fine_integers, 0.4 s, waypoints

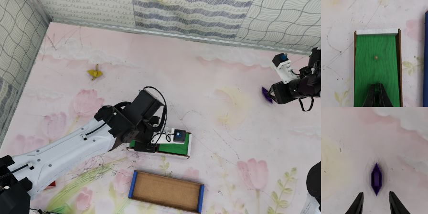R 529 -339 65, 29 18 -94, 50 -87 -1, 39. L 304 29 73, 8 -47 -88, -100 -1 -8, 7. Camera 150 12 767, 35 4 -94, 15 -99 1
52889,-33902,6464,-29012,-7789,-5064,3905,30450,2861,7318,19659,-19880,5780,688

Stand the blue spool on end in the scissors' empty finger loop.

52885,-33901,6453,-29012,-7790,-5071,3988,30066,2847,4923,18990,-18908,5781,248
